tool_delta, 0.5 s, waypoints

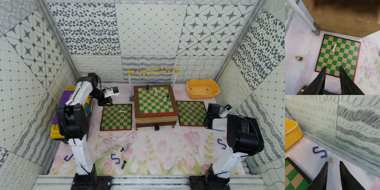R 535 816 475, 75 50 43, 50 -1 -87, 26. L -200 739 535, 48 87 13, 24 1 -97, 30. Camera 879, 1 78 63, 100 -1 0

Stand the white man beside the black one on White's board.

R500501500500500501501 L516497561479504535501
